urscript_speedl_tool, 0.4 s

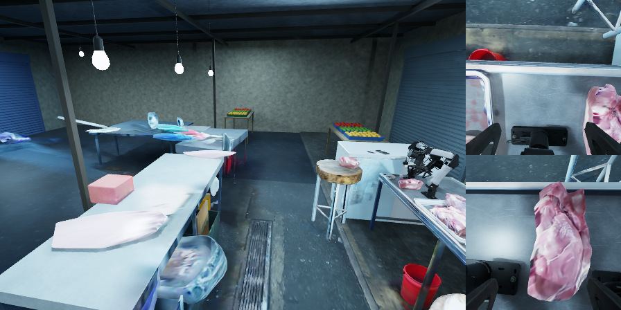R 1882 924 2231, -58 81 1, 12 8 99, 91. L 1688 850 2104, -25 97 4, 14 0 99, 91. Camera 1082, 0 30 95, 100 0 0

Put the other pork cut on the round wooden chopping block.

speedl(in_tool([-0.029, -0.007, 0.017, 0.01, 0.00, 0.00]), a=5) # right
rq_move(0) # right
speedl(in_tool([0.000, 0.000, 0.000, 0.00, 0.00, 0.00]), a=5) # left
rq_move(0) # left
